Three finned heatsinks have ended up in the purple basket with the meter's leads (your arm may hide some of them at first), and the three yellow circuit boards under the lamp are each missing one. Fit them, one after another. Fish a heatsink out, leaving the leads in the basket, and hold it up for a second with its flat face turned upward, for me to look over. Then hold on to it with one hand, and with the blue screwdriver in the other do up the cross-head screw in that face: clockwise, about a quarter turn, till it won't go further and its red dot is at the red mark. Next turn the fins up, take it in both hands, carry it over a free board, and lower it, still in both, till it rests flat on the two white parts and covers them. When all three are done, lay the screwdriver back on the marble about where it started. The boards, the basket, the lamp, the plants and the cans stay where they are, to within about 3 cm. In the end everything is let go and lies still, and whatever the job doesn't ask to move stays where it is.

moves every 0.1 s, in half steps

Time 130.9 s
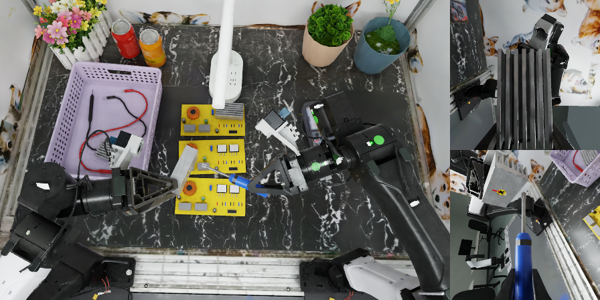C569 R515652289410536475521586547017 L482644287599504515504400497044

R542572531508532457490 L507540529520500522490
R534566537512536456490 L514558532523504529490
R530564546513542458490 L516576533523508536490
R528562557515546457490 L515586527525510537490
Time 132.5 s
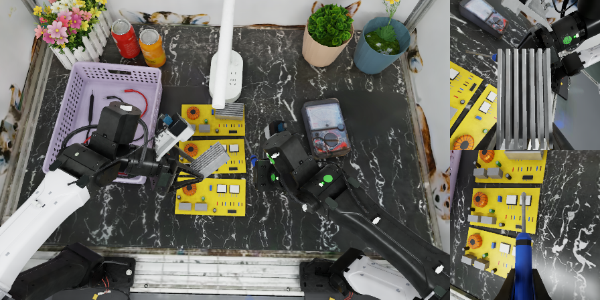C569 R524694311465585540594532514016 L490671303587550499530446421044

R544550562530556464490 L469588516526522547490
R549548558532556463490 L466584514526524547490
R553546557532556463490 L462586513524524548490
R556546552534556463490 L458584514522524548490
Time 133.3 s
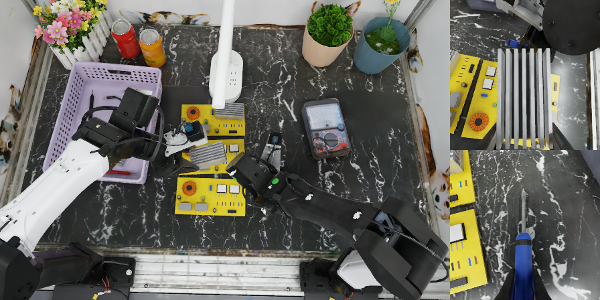C569 R531716320511581558598503478016 L487683313569572502516488402044

R535514525525522484490 L456560498501510537490
R531510517521516487490 L459556493498508535490
R528506514517512486490 L461554491495506532490
R528504512515510486490 L462550488492504529490
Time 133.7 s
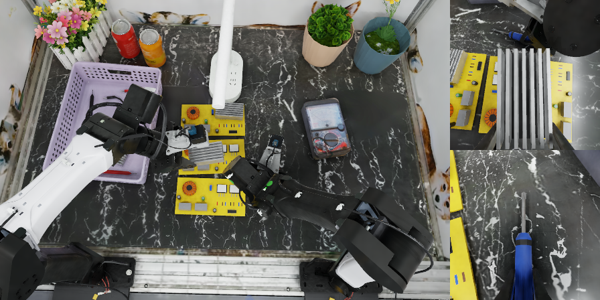C569 R532720322515577562596504473016 L485686316564577505509498400044

R527502508511508485490 L463548484488500526490
R530504503509506486490 L463546484488500526490
R529506501506504484490 L462546487488500528490
R529510499505504485490 L462548488490502529490
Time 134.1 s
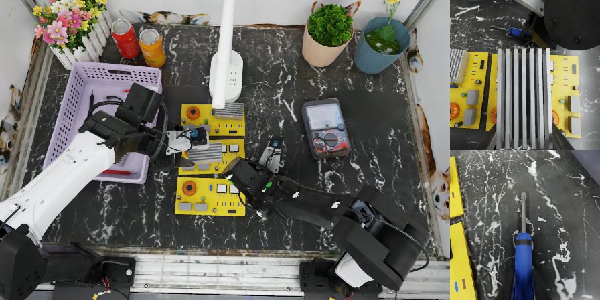C569 R532721323515575565596506471016 L485687318561579506505504400044

R528512497502504483490 L460548487489500529490
R530512495502504483490 L463546482486498526490
R531510493500502484490 L464542478483496523490
R531510491498502482490 L467540475480494521490
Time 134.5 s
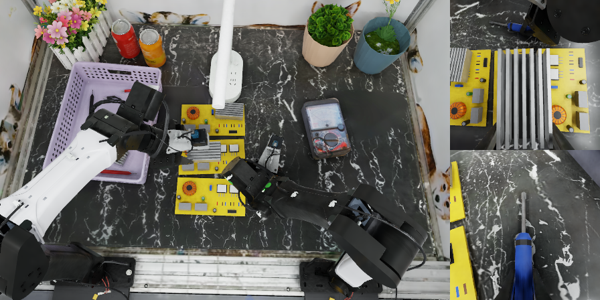C569 R532721324515573567595507471016 L484689319558581507501508400044

R530510489496502482490 L467538475478492520490
R530510489496502482514 L467538473478490520490
R530510489496502482506 L469538473478490518490
R526508490496502484500 L471534474479492517490
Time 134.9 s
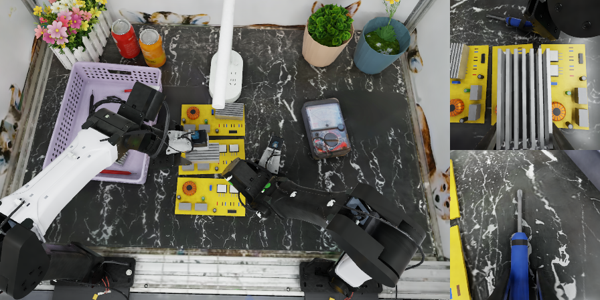C569 R533722324518573566595504470024 L483690319555583506502506400044

R521504493497502488500 L476528475480492513490
R515504494498502492500 L481522480486494510490
R509504496 L488512484491496504490
R507504496 L493508489494498501490
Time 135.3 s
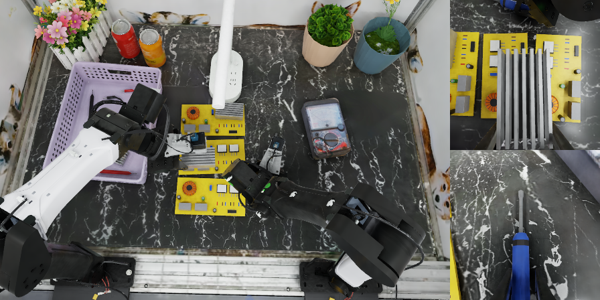C569 R535722323521572566595500470022 L480693317551586502504500400044

R505504497 L496506493
R503504497
R501504498
R501504498
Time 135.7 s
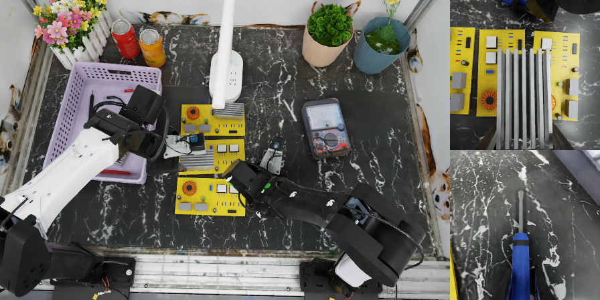C569 R535722323521572566595500470022 L479694316551586501505498400044

R501504498 L502496501
R501504498 L502496501
R500504498 L502496501
R499504496 L502496501
R499504496 L502496501
R501504498 L504496501
R501504498 L504496501
R501504498 L504496501
R499504496 L504496501
R500504498498498500520 L504496499
R501504498498498500520 L502496500
R496502499499498502511
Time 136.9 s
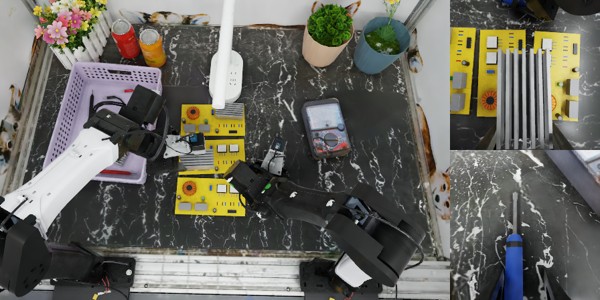C569 R537721323524571567595497469041 L480694316551586501505499400044

R487502499498498507500
R487502499498498507500
R488502501498498507500
R486492501500498508500
R484482504501498512500
R480460509507496519500
R474436512512496526500
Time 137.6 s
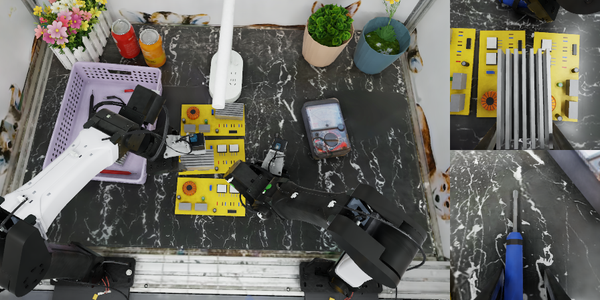C569 R537721322522572565595498470041 L480693316551586501505498400044

R461410519517492529500
R451382534523492529500
R438378542525478527506
R428378544524464525506
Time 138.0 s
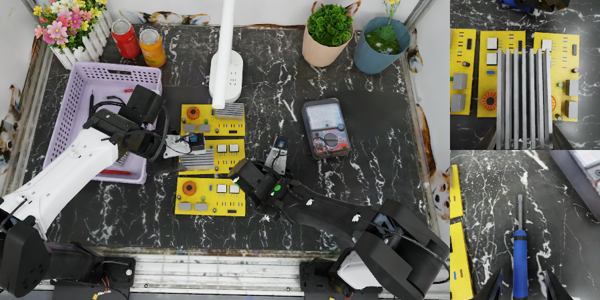C569 R535714320514574566597503476045 L480693316551586501505499400044

R428390542524452523506
R428396542524448521500
R429400540525444521500
R430406535527442520500
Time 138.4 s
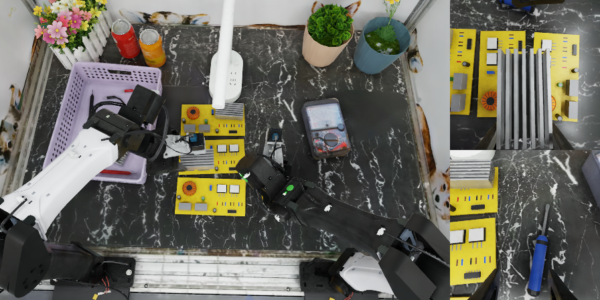C569 R529708322496575566600506500049 L480693316551586501505499400044

R432404535530442522500
R432400535530442524500
R431394537533440525507
R432392535533440527507
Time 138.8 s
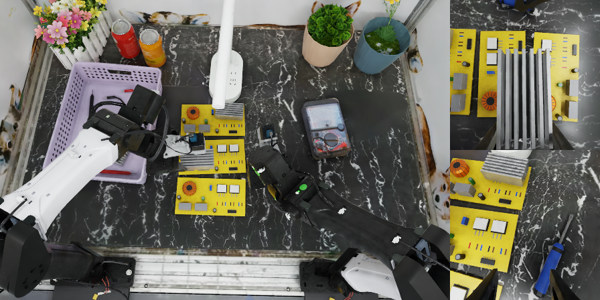C569 R525706322476576561596509526054 L480693316551586501505499400044

R436392532535440527506
R437390529535438527500
R437388527536438529500
R438388525538438528500
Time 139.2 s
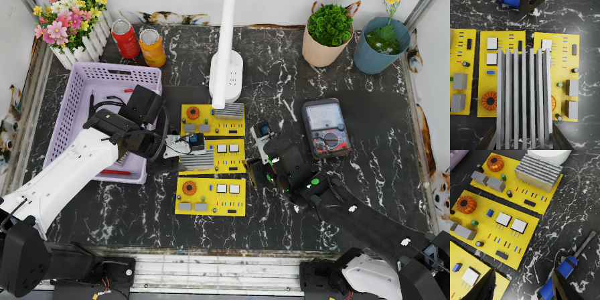C569 R522704321458575551586514550058 L480693316551586501505499400044

R436384526540438530505
R436378526542438531505
R437376527545438532505
R437376529547436532500
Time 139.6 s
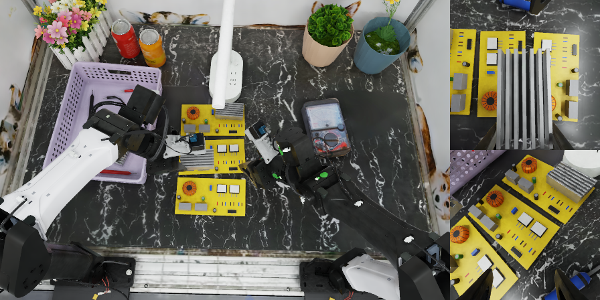C569 R519701320440570539568519570063 L480693316551586501505499400044

R442384524546436530500
R445392519546436528500
R449400512545438526505
R453404509543438527505
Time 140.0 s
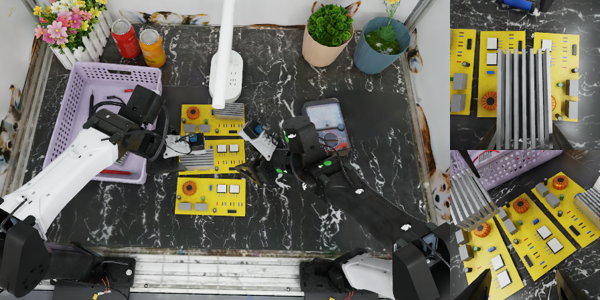C569 R514697319426563524545520587067 L480693316551586501505499400044

R456408506543438527500
R458410504543438527500
R454414499544438529505
R452418497544440531505
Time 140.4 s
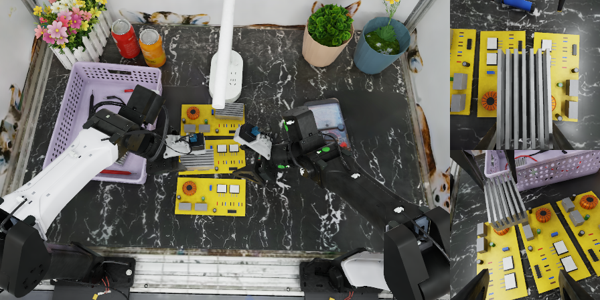C569 R510695316418557505518518597072 L480693316551586501505499400044

R460424503539456528500
R461430509537470524500
R462434515534480523500
R462436521534484521500
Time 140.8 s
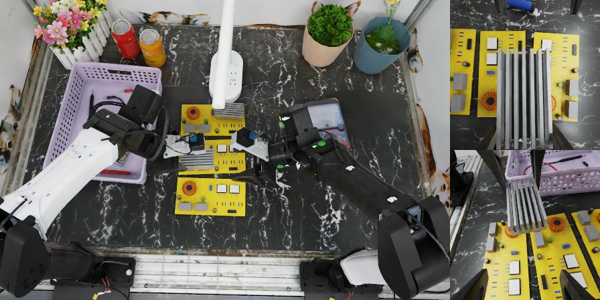C569 R508695314415553496505516599073 L480693316551586501505499400044

R459438524532486521500
R457436525534486521500
R455434527534488521500
R456432529534490523500
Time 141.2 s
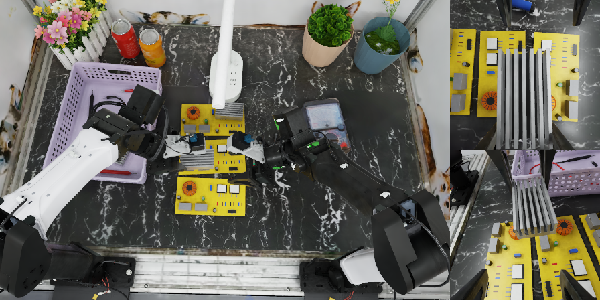C569 R506696312415552492501516599073 L480693316551586501505499400044

R462430532534492521500
R467430535534494521500
R471430534531494519500
R473430533531494519500
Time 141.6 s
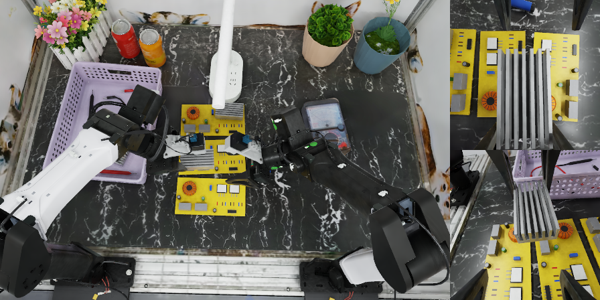C569 R505696312415552492499514599073 L480693316551586501505499400044

R473430531529494520500
R473430531529494520500
R475438526527496518500
R484454518522496513500
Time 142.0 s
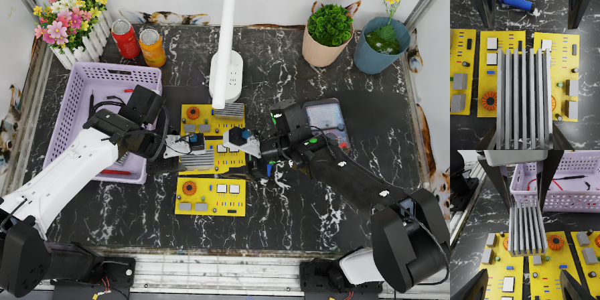C569 R502691315412547494497507600073 L480693316551586501505499400044

R492470510514498509500
R496478507509500504500
R499486504507500502500
R500494502
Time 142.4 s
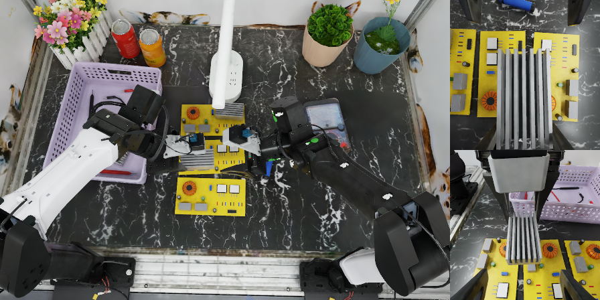C569 R501687317411545496496501600073 L480693316551586501505499400044

hold
R502504500
R502504500
R502504500
R502504500
R502504500
R502504500
R502504500
R502504500
R489510498498498499500
R479516497500494498500
R474518496500494498500
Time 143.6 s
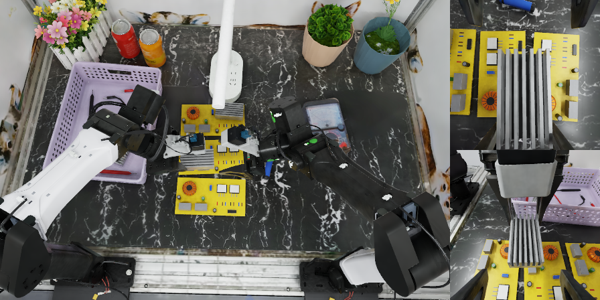C569 R499687316411544494494500600073 L480693316551586501505499400044

R471522501
R477522506500498500500
R478520509
R480520511
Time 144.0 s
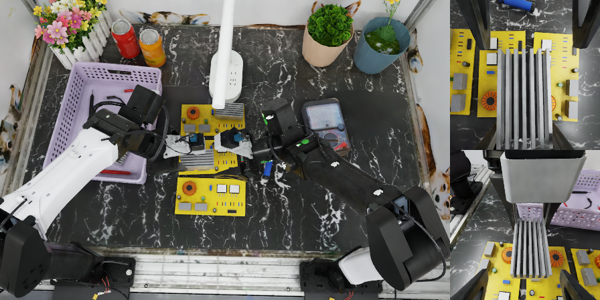C569 R496689315411544492491500600073 L480693316551586501505499400044

R482516510
R482518510
R482518510
R486518510
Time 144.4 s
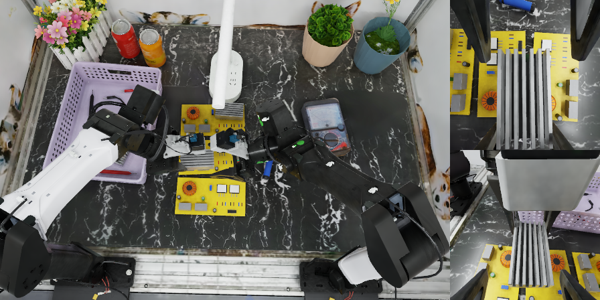C569 R494689314410544492490499600073 L480693316551586501505499400044

R490516511
R495514512
R496514509
R496516509
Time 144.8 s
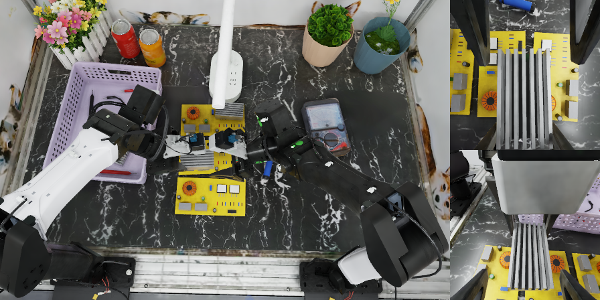C569 R493690315410544492490499600073 L480693316551586501505499400044

R496516509497502497483
R498514507497502497483
R497506505500500498491
hold
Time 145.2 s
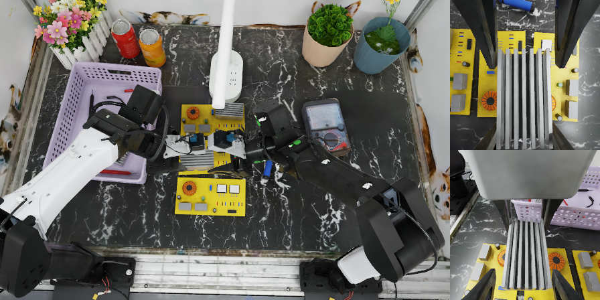C569 R493692316411545492491500600057 L480693316551586501505499400044

hold
hold
R501502498498500500487
R501502498498500500487
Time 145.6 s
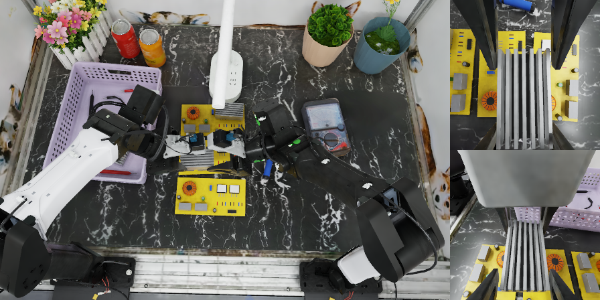C569 R493691316411545493491499600048 L480693316551586501505499400044

R501502498498500500492
hold
hold
hold
R501502498498500500460
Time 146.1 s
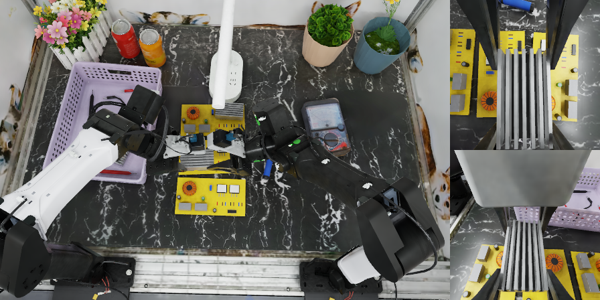C569 R493691316411545493492499600044 L480693316551586501504499400044

R501502498498500500460
R501502498498500500460
R501502498
hold
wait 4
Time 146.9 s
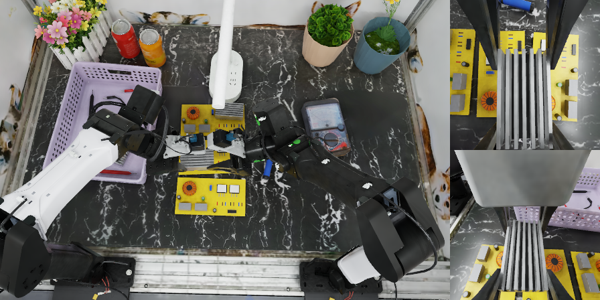C569 R493691316411544493492499600044 L480693316551586501504499400044

hold
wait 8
R513508509 L513506513
R525514521 L527512526
R541522533 L543522543
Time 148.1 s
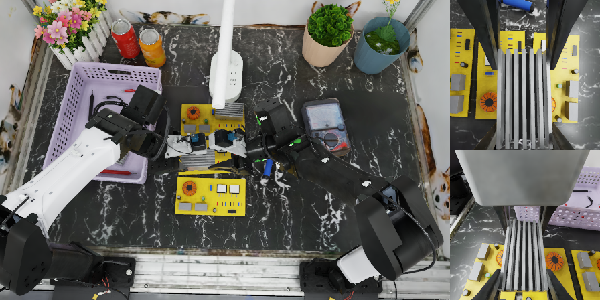C569 R494693317411544492491501600044 L481695316551586500505497400044

R553526549 L555526559
R556528554 L559528564
R554528555 L557528567504500501490
R554532553 L556532563
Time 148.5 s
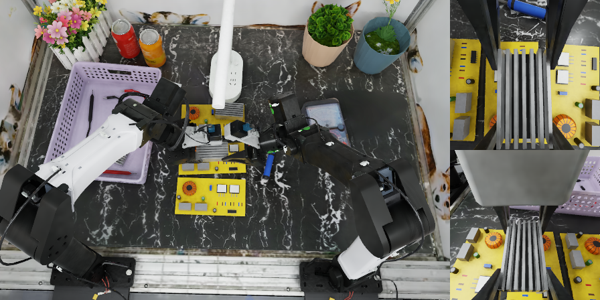C569 R503698325410544492492502600044 L490700324551586499504496400044

R553536551503500497490 L556536561
R548546544 L550546556504500499490
R542548539 L545550549
R529536528 L532538538
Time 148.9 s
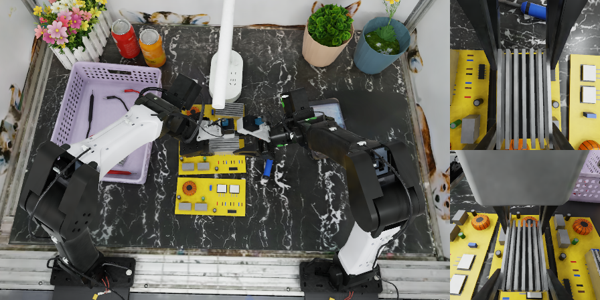C569 R510706331410544493493501600044 L496708331551586499503497400044

R521534520 L523536529
R513532513 L518534522
R512536514 L515538521
R511534512 L513536521
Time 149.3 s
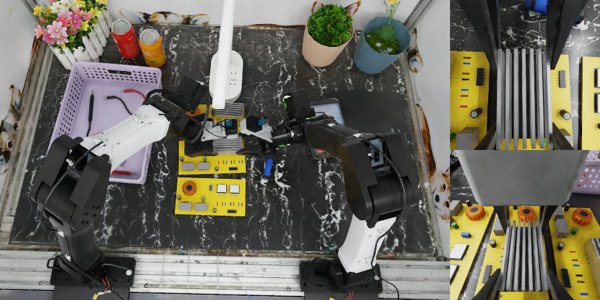C569 R512710333410544493493502600044 L498713333551586499503496400044

R508530508 L510534518
R506526507 L508530517
R503526505 L506530515
R505528503 L507530513
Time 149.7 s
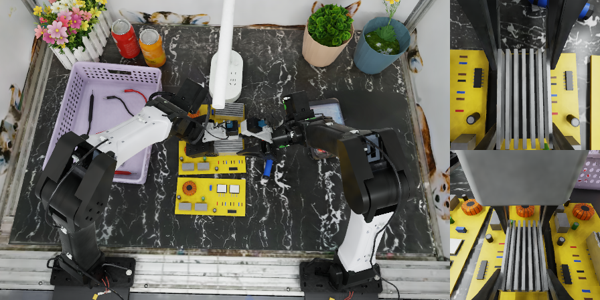C569 R512713334410543493492501600044 L499716333551586499504497400044

R505528503 L507530513
R504526501 L505530511
R504522501 L506524509
R504516499 L506520509
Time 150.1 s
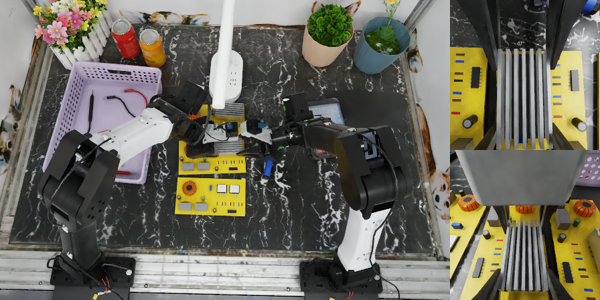C569 R512716334410543493492501600044 L499718334551586500504497400044

R504514499 L506516509
R504512499 L506516509
R504512499 L506516509
R503514497 L506516509
R503510497 L504514507
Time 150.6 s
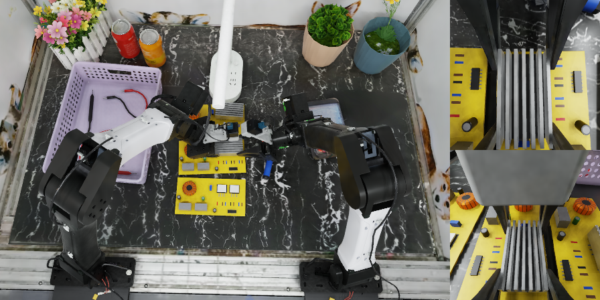C569 R512716334410544493493500600044 L499719334551586500503498400044

R501506498 L503508505
R503506497 L501506504
R501506498 L501508504
R501504498 L501506504
R501504498 L501506504
R501504498 L501506504
R501504498 L500506502
R501504498 L499506502
R501504498 L499506502
R501504498 L499506502
R501504498 L499506502
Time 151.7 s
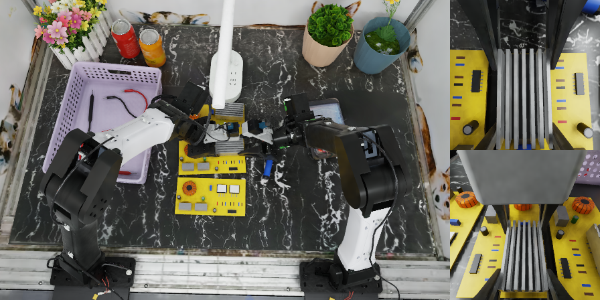C569 R513717335410544494493500600044 L500719334552585500503498400044

R501504498 L499506502
R500504498 L499506502
R500504498 L499506502
R500504498 L499504502
L499502502500500500490
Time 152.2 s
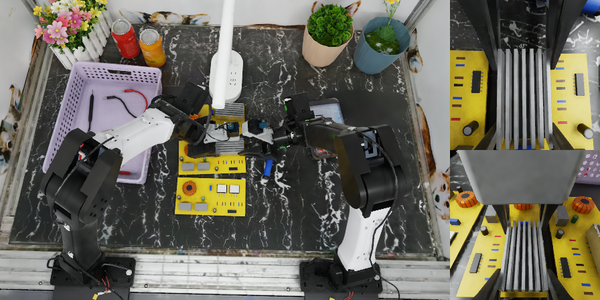C569 R513717335410544494493500600044 L500719334552585500503498400044

R500504498500500500514 L499502502500500500525
R500502500500500500513 L499502502500500500525
R500504500498500499512 L499502502500500500522
R496492509 L491498490495500503500
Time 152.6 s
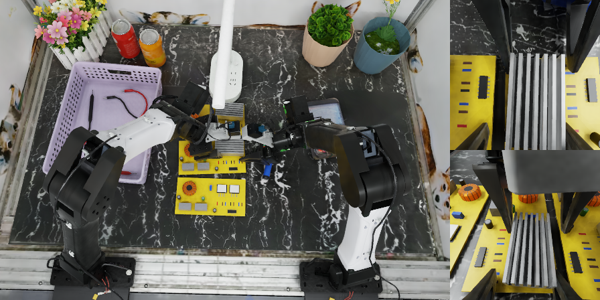C569 R514719333412547492492502600056 L501720337554584503503501400068

R495482514503502505500 L488494486493500506500
R494480516504502507500 L488494486493500506500
R494474516506502507500 L491488488497500503500
R494470516506502507500 L494480493
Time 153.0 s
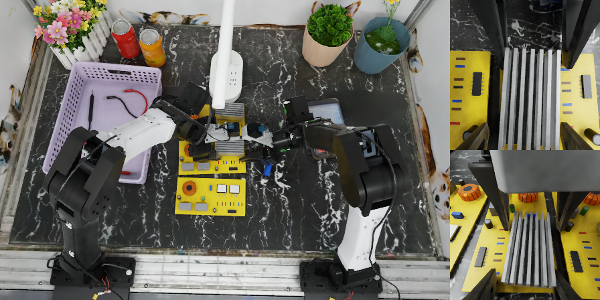C569 R514719333412547492492503600056 L500720335552585500503498400068

R494460516510502508500 L498470500503500497500
R492452518512500507500 L500462502507500496500
R492440518516500508500 L504448507511500493500
R493430520521500509500 L506436507513500493500
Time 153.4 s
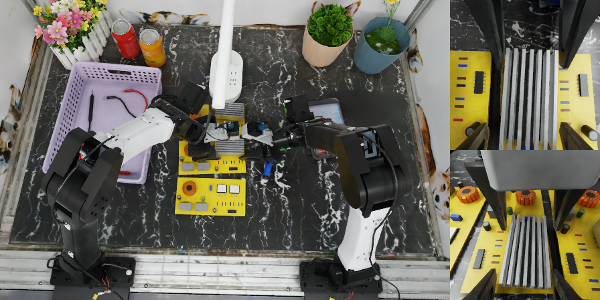C569 R514717334412546493493501600056 L500718335553585501503499400068

R492420518523500511500 L506424509516500490500
R494418518523500511500 L506416509518500490500
R498420517519502510500 L498412511513490493500
R502424518516504506500 L489412513507482496500
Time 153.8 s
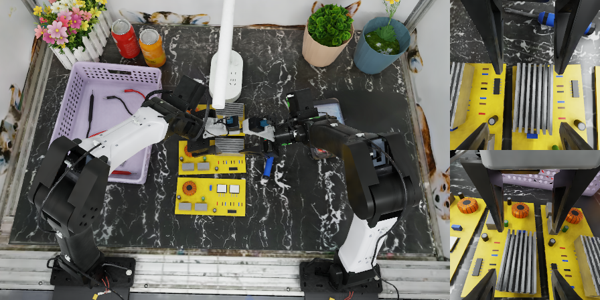C569 R513709336411545497493493599056 L501709337556583507505505400068

R518444522509516504500 L473426515500466500500
R531464527502526500500 L460440514494454501500
R541486525497534497500 L451456510491446504500
R550502527496540493500 L446470507489442505500
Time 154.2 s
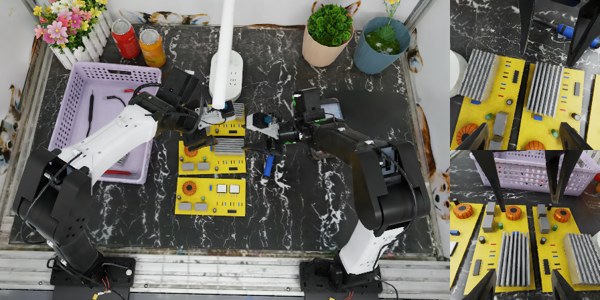C569 R516707337411545505503494600056 L496700340554583517524504403068

R548506528496542493500 L443482501487440505500
R544500531499544494500 L440488500486438503500
R538492532501546494500 L441488502488438503500
R536488530503546495500 L441484504490438502500
